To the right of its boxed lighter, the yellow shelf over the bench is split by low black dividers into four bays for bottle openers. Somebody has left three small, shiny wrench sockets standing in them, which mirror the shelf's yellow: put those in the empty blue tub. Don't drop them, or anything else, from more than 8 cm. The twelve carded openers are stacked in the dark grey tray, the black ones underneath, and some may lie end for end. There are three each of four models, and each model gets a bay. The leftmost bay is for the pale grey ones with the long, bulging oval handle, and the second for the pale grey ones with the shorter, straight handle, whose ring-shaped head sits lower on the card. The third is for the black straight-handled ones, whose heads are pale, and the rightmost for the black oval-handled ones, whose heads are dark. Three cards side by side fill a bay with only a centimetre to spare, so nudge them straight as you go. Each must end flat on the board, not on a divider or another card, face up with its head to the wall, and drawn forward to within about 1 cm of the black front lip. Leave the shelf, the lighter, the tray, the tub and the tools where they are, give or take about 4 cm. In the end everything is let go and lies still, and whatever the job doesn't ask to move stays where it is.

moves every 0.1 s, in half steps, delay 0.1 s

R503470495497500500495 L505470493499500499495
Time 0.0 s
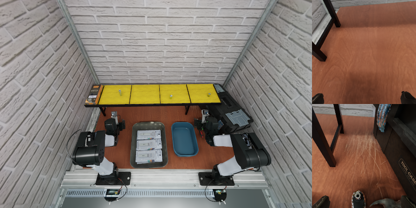C551 R580701383500546589600494503088 L420705381482548586598515512087

R508438490493502501495 L508440488495502497495
R512390484491502502494 L514392482493504495494
R517358482489504502494 L517364482492504494494
R520366471479504503494 L523366471484504491494
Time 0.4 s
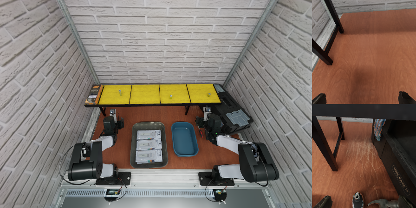C551 R582683383501544590600494502080 L420688380482545587598514513079

R518390460467504502494 L528390459471506489494
R518408451460504504494 L530406449465506488494
R517412447459502505494 L530408446462506488494
R519406459460504506494 L531402445465506488494
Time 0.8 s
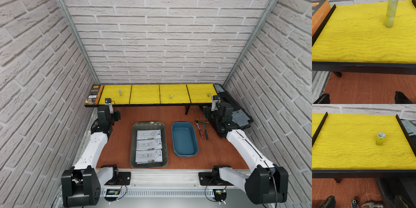C551 R585659381503550586600494500072 L423664378486551585599512510071

R521398470463504507494 L531394445468508488494
R519446507466504507494 L530418470471506489494
R518500535466502507494 L529448496471506489494
R517540555466502507494 L530474519471506489494
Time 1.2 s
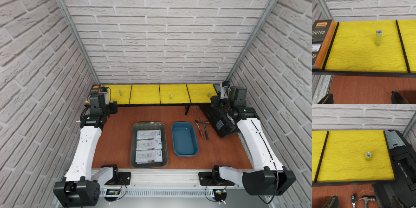C551 R589642384504559581600496498063 L427644376490557581599508507063

R512536543474500507494 L525490513475506490494
R509518549486500505494 L523494528484504491494
R506506554493500504494 L523498547488504492494
R507506574496500504494 L524502572490504492494
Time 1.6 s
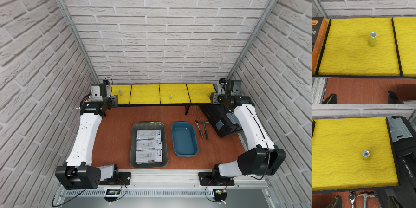C551 R591649392504569572600497497055 L429644382493566574600506504054

R505510560496500504494 L521502559493504493494
R505512544496502504494 L517504555496504493494
R503504530497502503495 L514498552497504494495
R503496527 L514496557500504494500
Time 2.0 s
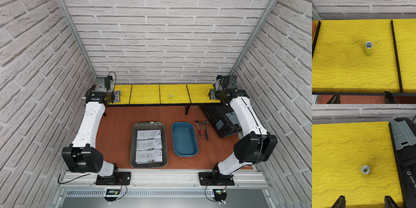C551 R592652401504572570600498497047 L431647392496570571600504502047

R501498526 L511502552499504493500
R503500521498502504500 L512502540500502494500
R502498517 L508490527
R501494510 L506486524504500496500
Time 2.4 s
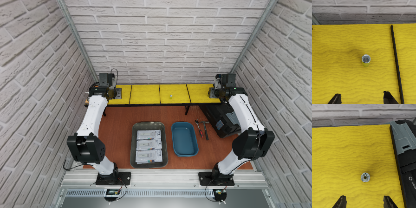C551 R592653404504572569600498497047 L431650399497573569600503501046

R501494504 L507486523504502496500
R500494503 L507488526
R501492504 L506494524502502496500
R501492504 L506492524
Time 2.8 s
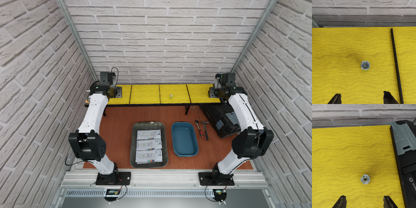C551 R592653404504573569600498497047 L431650401498573569600502501046

R501494504 L506492524
L505492520
L505490514
L505486512
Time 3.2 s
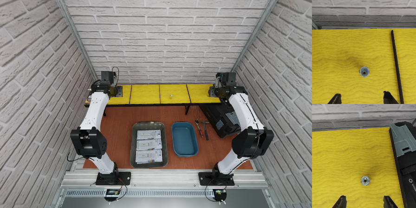C551 R592652405503572569600499496047 L432652404498573568600502501046

L505484509
L505484509
L504484507
L504486507
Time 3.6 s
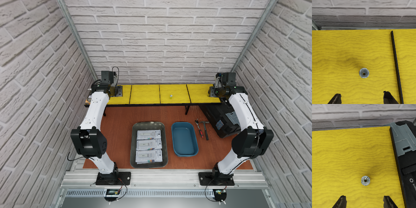C551 R592652405503572569600500496047 L432651404499573569600501501046

L501492504
hold
hold
hold
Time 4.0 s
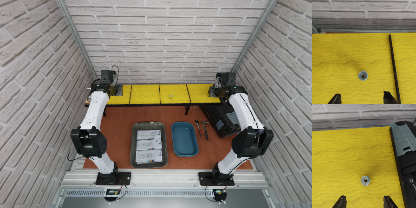C551 R592652405503572569600500496047 L432650405499572569600500500046

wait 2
R501522507 L500518508
R504538513 L499532517
R505552517 L499544520
R505556517 L498552518
R502548520 L499546517
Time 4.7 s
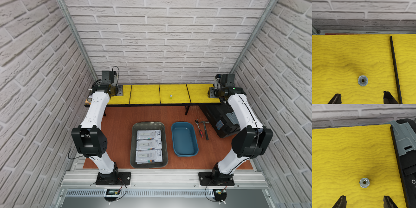C551 R593658406503573568600500496047 L432654407500572570600500500046

R500534521 L499534517
R500526518 L501528516
R499526514 L499528511
R498530513 L501532510
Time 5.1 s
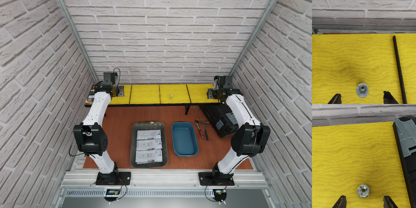C551 R593661409503572569600500496047 L432657410500571570600500500046

R499532511 L501532507
R498532513 L501532507
R500526508 L500528506
R500520506 L499524501
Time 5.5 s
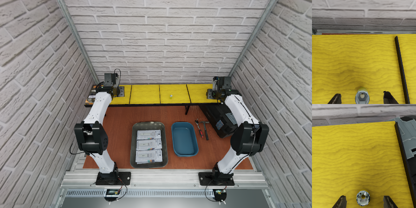C551 R593663410503572569600500496047 L432659411500571570600500500046

R499516501 L499520499
R499516501 L500518497
R499518501 L500516497
R497518500 L500518497
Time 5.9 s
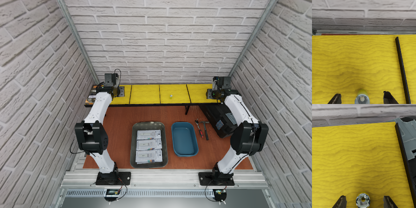C551 R593663411503572570600500496047 L432659412500571571600500500046

R499516499 L499516496
R497510500 L500510497
R499502501
hold
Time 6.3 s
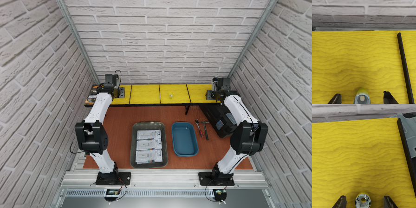C551 R593665411503572569600500496047 L432662411500572569600500500046

hold
hold
R500500500499500499495 L500500500500500500495
R500500500499500499495 L500500500500500500495
R499500499500500500494 L500500500500500500494
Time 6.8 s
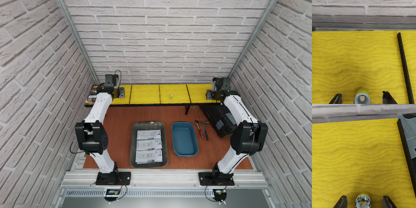C551 R593666411503572569600500496042 L432662411500572570600500500042

R500498500501500499494 L500500500500500500494
R501496499501500499494 L500500500500500500494
R500496500500500500494 L500500500500500500494
R501496499500500500494 L500500500500500500494
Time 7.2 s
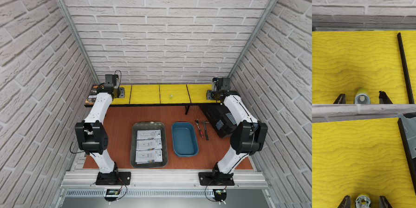C551 R593666411503572569600500496034 L432662411500572570600500500034

R499496499500500500494 L500500500500500500494
R499496499500500500494 L500500500500500500494
R499496499500500500494 L500500500500500500494
R501498499500500500494 L500500500500500500494
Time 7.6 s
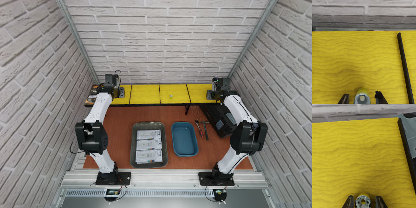C551 R593666411503572569600500496026 L432662411500572570600500500025

R501498499500500500494 L500500500500500500494
R501498499500500500494 L500500500500500500494
R499496499500500500494 L500500500500500500494
R499498499500500500494 L500500500500500500494
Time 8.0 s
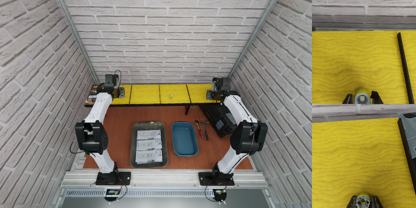C551 R593666411503572569600500496018 L432662411500572570600500500017

R500498500500500500494 L500500500500500500494
R501496499500500500494 L500500500500500500494
R501498499500500500495 L500500500500500500495
R500498500500500500495 L500500500500500500495
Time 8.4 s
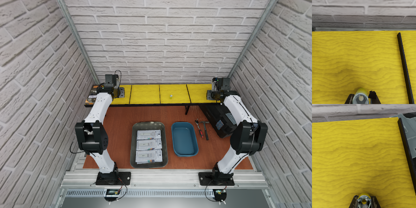C551 R593666411503572569600500496016 L432662411500572570600500500014

R499496499500500500507 L500500500500500500507
hold
hold
hold
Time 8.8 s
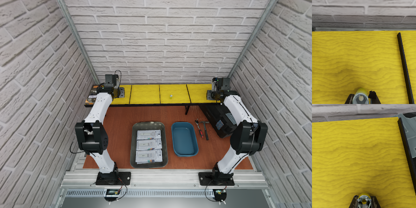C551 R593666411503573569600500496016 L432662411500572570600500500014

hold
hold
R501470499 L503470495497502500500
R500444497 L506442489
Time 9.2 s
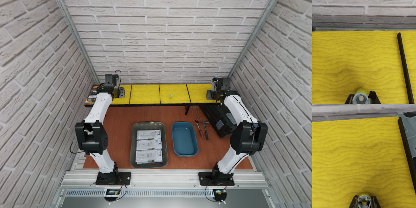C551 R593666410503573568600500496016 L432661411500572569600500500014

R499438474 L522438464497510500500
R498452450 L533448435497514503500
R498474423 L546470408493520504500
R498484435497498500500 L543472419494518503500
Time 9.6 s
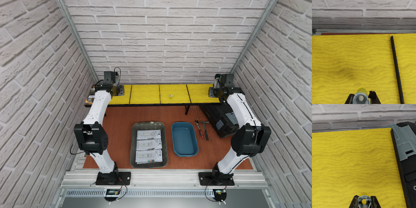C551 R593655406503572570600500496016 L435656407502573568600500497014

R498488435 L543466419497520503500
R498496432 L541470420497520503500
R499500421 L548478406494522505500
R499496436 L541476420496520504500
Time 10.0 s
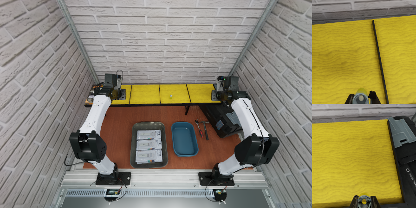C551 R592652395503572570600499496016 L442653396507575566599501488014

R498500435 L545478425497520503500
R495514432499496501500 L552486426496520504500
R493526420496496501500 L564494418493524504500
R496518439 L552492432496520504500
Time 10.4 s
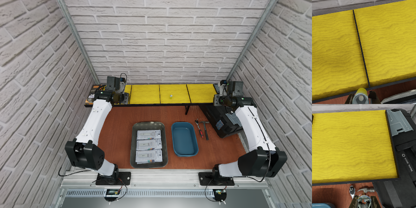C551 R592651383503572570600499497016 L450651387514576563597502477014

R495520443 L550496442496516504500
R493532442 L557504446496516504500
R491546430 L572510446496518504500
R493534447 L552506453496514504500
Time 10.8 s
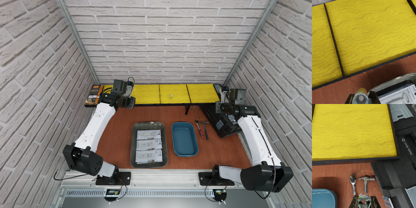C551 R591654372502572569600499498016 L462653380520578559594502466014

R491528451 L549502459498510504500
R491532451500498500500 L552502462500510503500
R492542440 L566508457498512504500
R493534453 L551504465500510503500
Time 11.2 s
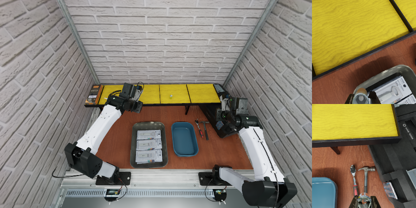C551 R590657363502572570600499498016 L473656374525580555590502456014

R493528466 L548502470500508503500
R493526474499496501500 L551508473500508503500
R493532474 L567514470498512504500
R493528477 L555516475498508504500
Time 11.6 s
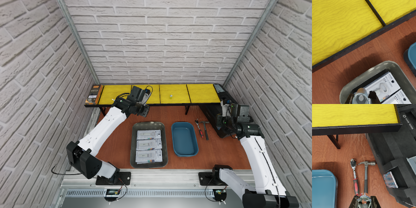C551 R590659357502571570600499498016 L483657369529581552586502449014

R494522487 L555520480498508504500
R496518496 L556518482500508503500
R497518500 L570520480500512503500
R497518500 L556514485500508503500
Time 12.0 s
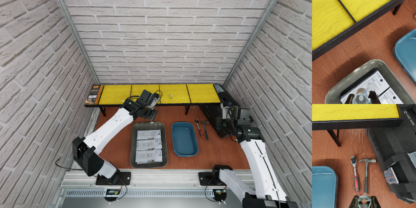C551 R589660356502571571600499499016 L494661365531583547581502442014

R496518501 L556514487500508503500
R496518501 L561512491501510501500
R496516501 L576510488503512500500
R497508503 L561502493503510497500
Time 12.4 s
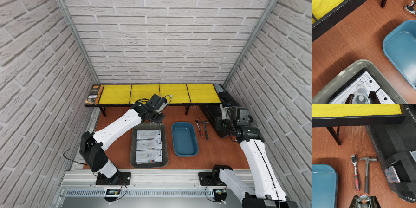C551 R589661355501572569600499499016 L503667362532585542577502436014

R498500504 L561502496503510497500
R500496506 L565502498503510497500
R500496506 L582508496503514497500
R501498504 L570508494503514497500
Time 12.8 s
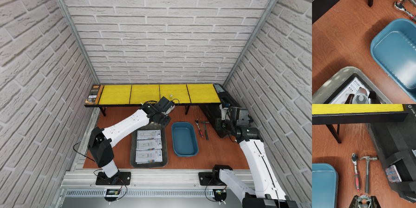C551 R589662355501572569600499499016 L515672360534586538571502430014

L567510494502514496500
L568508495502514496500
L584510495500518497500
L571508492500516497500
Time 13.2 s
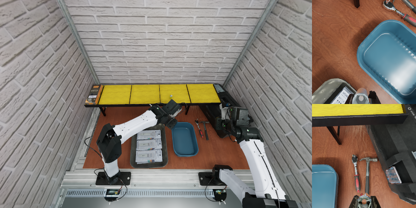C551 R589662356501572570600500499016 L525677359536587534567502426014

L569514490500518497500
L567518488500520500500
L580524490501522499500
L566518489501520499500
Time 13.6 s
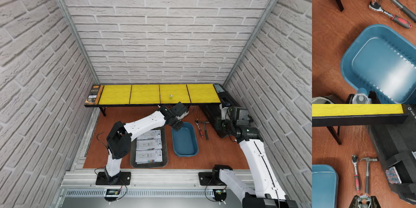C551 R589662356501572570600499500016 L535683358538588530561501420014

L552532489500516497500
L544540492500512497500
L547554495502510496500
L539550492501510499500
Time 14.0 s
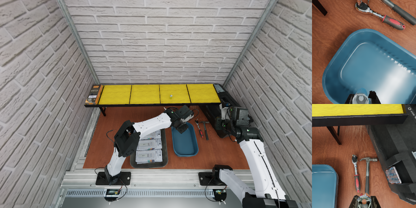C551 R589662356501572570600499500016 L542691358539588527556500417014

L525558491501508499500
L513556494
L510556496
L511550498
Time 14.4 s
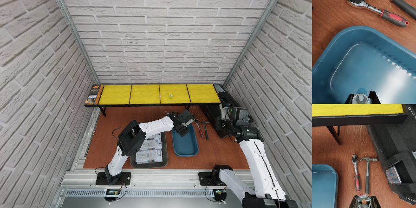C551 R589662356501572570600499500016 L544701356539588526555500416014

L513540499
L511522498
L509518498
L507518496
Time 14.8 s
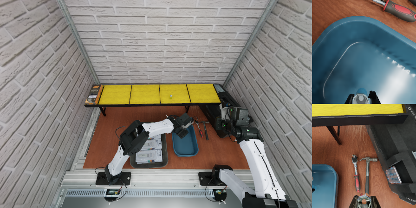C551 R589662356501572570600499500016 L545706357540588526555500416014

L506522495
L503526495
L502524493
L502524493
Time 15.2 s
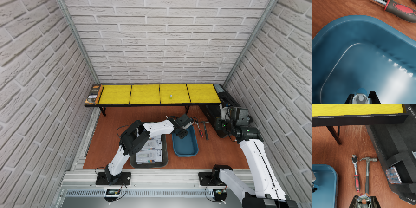C551 R589662356501572570600499500016 L545709357541587526555500416014

L502520493
L503514495
L502510493
L502506493
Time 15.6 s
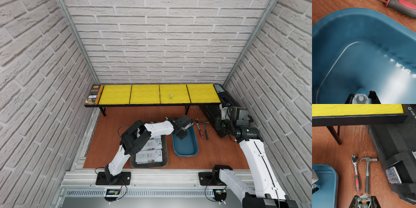C551 R589662356501572570600499500016 L545711357541587527555500416014

L502506493
L500506492
L500506492
L499506493
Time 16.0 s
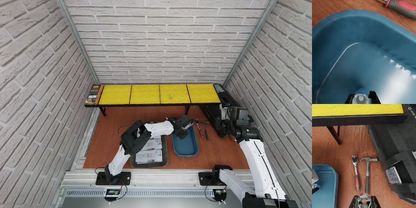C551 R589662356501572570600499500016 L545711357541587527554500416014

L499506493
L499504496
L499502499
L499502499
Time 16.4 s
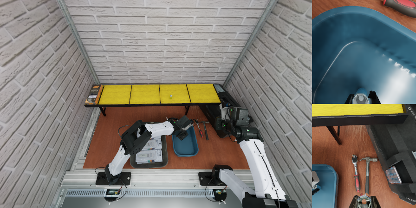C551 R589662356501572570600499500016 L545712356541587526553500415014

hold
hold
L499500499499500501527
L499500499499500501527
L499500499499500501516
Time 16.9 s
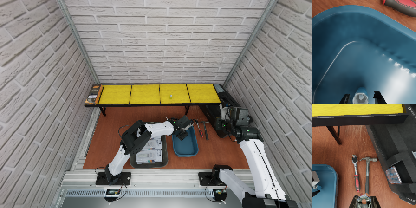C551 R589662356501572570600499500016 L545712356541587526553500415040

hold
hold
hold
hold
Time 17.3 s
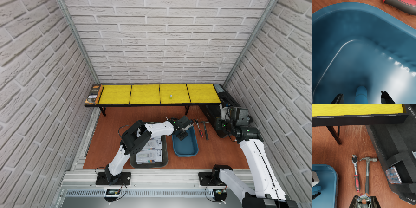C551 R589662356501572570600499500016 L545712356541588525553500415040

L503496503
L503496503
L503494503
L503466503
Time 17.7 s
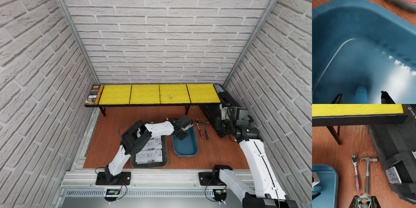C551 R589662356501572570600499500016 L545712356540588525553500415040

L503436503
L500410503
L492396500
L483386496
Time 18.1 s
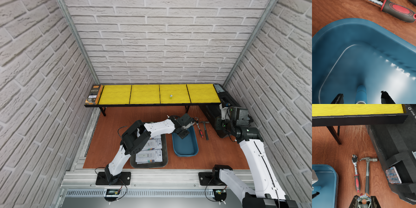C551 R589662356501572570600499500016 L546707357540588525553500415040

L483404496
L461414495503504495517
L435428494505510493517
L415432493503516492509
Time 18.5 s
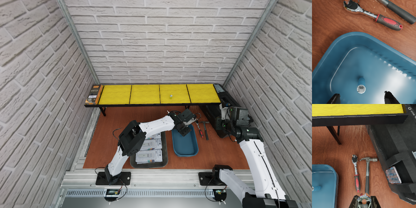C551 R589662356501572570600499500016 L544695355541588524551500414057

L406444501505518490500
L406458503505520488500
L407474498506522486500
L439478498508520488500
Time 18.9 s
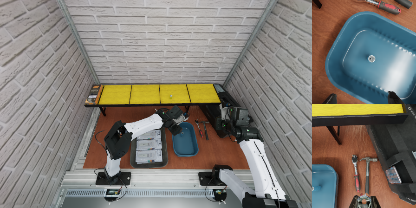C551 R589662356501572570600499500016 L527690355545587520544498410057

R483508496497494500500 L445474498509520484500
R468516494493488498500 L443470500511522482500
R457524491492484497500 L421474496508524482500
R468518491493490498500 L440470502509518484500
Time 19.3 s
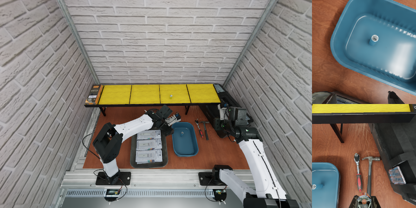C551 R584663355496573568600500506016 L516690354549585516537496407057

R464524490492488497500 L443472500509520484500
R454530488490484495500 L440478493509524484500
R437538484488478495500 L421482487508526485500
R457530488490486495500 L438480494509520486500
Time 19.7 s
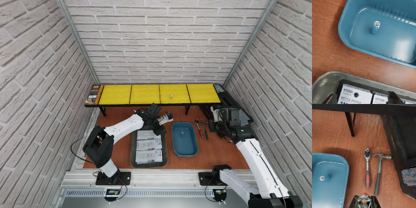C551 R577667354491576565599499516016 L507688354554583514530496405057

R458528489490486495500 L440480487508522488500
R454528488490484495500 L434486481505526488500
R438536485488478495500 L416490476502528487500
R457528491492486497500 L433490479503522489500
